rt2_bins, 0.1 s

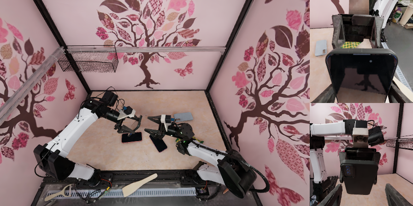R 202 -21 305, 19 95 26, 98 -20 0, 65. L 208 55 288, -19 -85 -50, -98 20 4, 74. Camera -130 -45 877, 64 -2 -77, -2 -100 0

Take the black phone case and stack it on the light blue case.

0 131 133 129 130 129 128 75 128 128 128 128 128 128 162
